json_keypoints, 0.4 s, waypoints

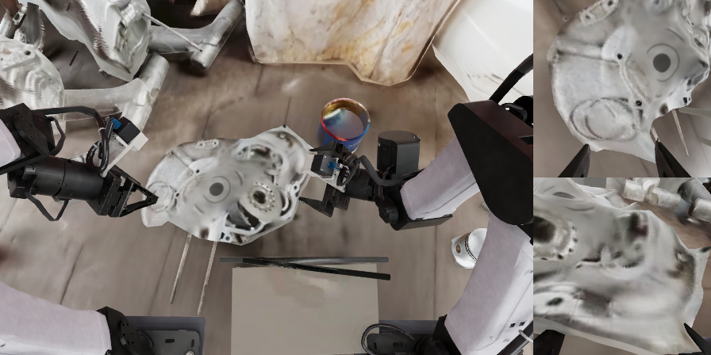R 320 -51 58, 33 83 -45, 94 -26 22, 92. L 259 252 119, 13 -57 -81, -58 -71 41, 55. Camera 62 27 684, 37 0 -93, 1 -100 0
{"right": {"points": [280.3, -150.5, 112.2, 267.7, -36.8, 45.6, 372.9, -65.7, 70.3]}, "left": {"points": [243.2, 320.5, 216.2, 237.4, 225.0, 134.5, 281.1, 278.4, 103.8]}}

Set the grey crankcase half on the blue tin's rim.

{"right": {"points": [283.0, -151.0, 104.7, 270.8, -37.8, 37.2, 376.0, -68.3, 59.5]}, "left": {"points": [200.9, 351.6, 158.2, 208.5, 238.2, 104.0, 265.3, 280.5, 76.7]}}
